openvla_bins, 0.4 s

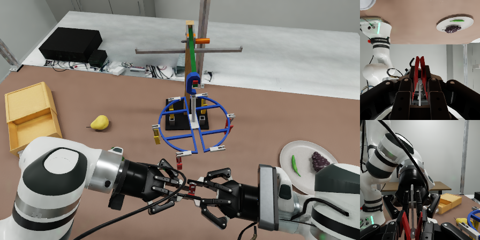R 26 167 466, -97 -16 16, 22 -81 54, 31. L 15 184 494, 90 33 27, 13 -82 56, 18. Camera 839, 0 -57 -82

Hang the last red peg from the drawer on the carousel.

128 128 128 129 129 128 0 128 128 128 128 128 128 134
